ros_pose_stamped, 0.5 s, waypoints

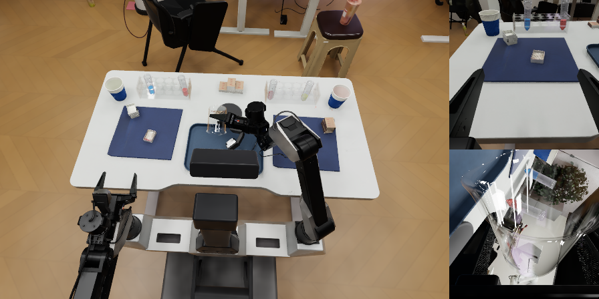R 393 21 79, 35 91 -25, -23 34 91, 72. L 128 328 123, 100 -1 3, -1 -100 -3, 94. Camera -177 -21 909, 47 1 -88, 2 -100 1
right_pose: {position: {x: 0.3932, y: 0.0214, z: 0.0791}, orientation: {x: 0.010, y: 0.789, z: 0.577, w: 0.212}}
right_gripper: {position: 0.0715}
left_pose: {position: {x: 0.1285, y: 0.3281, z: 0.1233}, orientation: {x: -0.697, y: 0.014, z: -0.717, w: 0.005}}
left_gripper: {position: 0.0942}

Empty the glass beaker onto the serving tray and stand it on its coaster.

right_pose: {position: {x: 0.3839, y: 0.0156, z: 0.0820}, orientation: {x: 0.010, y: 0.787, z: 0.579, w: 0.215}}
right_gripper: {position: 0.0496}
left_pose: {position: {x: 0.1285, y: 0.3280, z: 0.1233}, orientation: {x: -0.697, y: 0.014, z: -0.717, w: 0.005}}
